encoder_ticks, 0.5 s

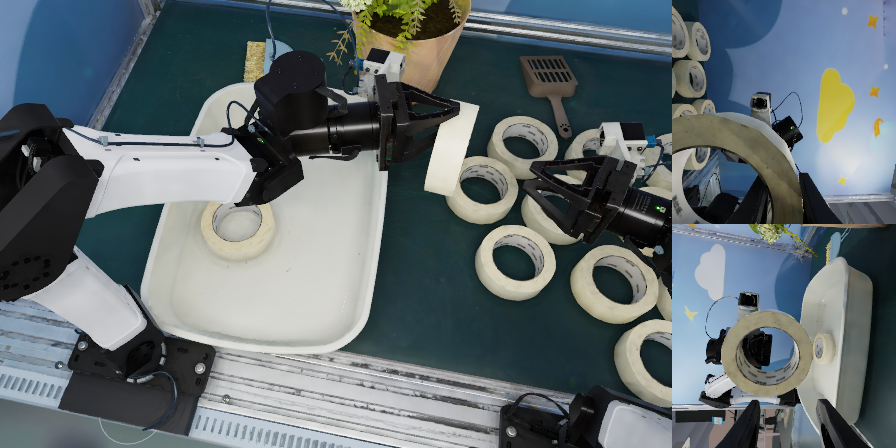R joints -9 64 33 -2 -77 51, 261 -179 236, 34 93 -12, 8 -15 -99, 39. L joints -40 90 49 44 34 -95, 289 -60 291, 27 -96 5, 3 6 100, 23. Camera -117 -1 746, 47 9 -88, 19 -98 0
1949,2775,2427,2028,1172,2631,39,1593,3069,2602,2546,2437,970,23

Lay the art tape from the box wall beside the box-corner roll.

1990,2786,2396,2178,1202,2726,40,1591,3069,2604,2604,2429,962,0
